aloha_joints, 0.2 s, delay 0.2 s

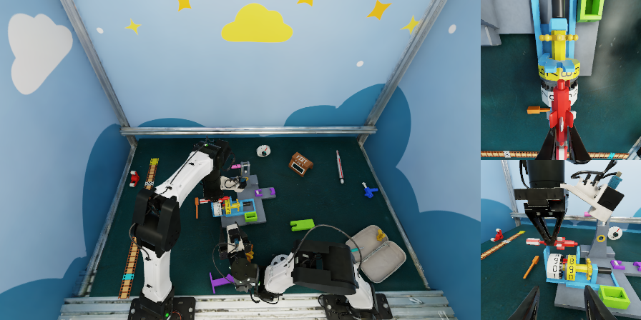R joints 84 122 49 71 64 4, 226 98 122, 96 26 -4, 26 -97 -1, 48. L joints -24 113 99 -77 0 59, 338 151 128, -2 -1 -100, -99 -13 2, 12. Camera -112 78 906, 63 -3 -78, -2 -100 2
[-0.415, 1.973, 1.736, -1.336, -0.005, 1.038, 0.13, 1.469, 2.135, 0.850, 1.235, 1.124, 0.065, 0.53]

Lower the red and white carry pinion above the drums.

[-0.429, 1.972, 1.727, -1.311, -0.014, 1.025, 0.00, 1.469, 2.138, 0.850, 1.239, 1.130, 0.062, 0.54]
